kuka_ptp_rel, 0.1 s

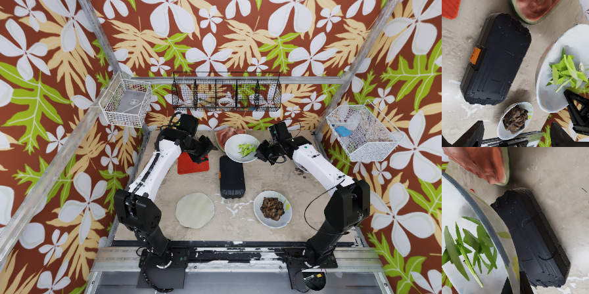R joints 20 99 89 -47 -16 61, 398 -104 206, 38 45 -81, -46 -67 -58, 5. L joints -18 97 99 -63 25 -56, 366 111 267, 29 -54 -79, 40 -68 61, 57. Camera -115 66 904, 63 0 -78, 0 -100 -1

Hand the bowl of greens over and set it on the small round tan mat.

R: PTP_REL {A1 0.42, A2 -0.02, A3 0.00, A4 0.07, A5 0.13, A6 0.06}
R: GRIP(0.0)
L: GRIP(56.0)
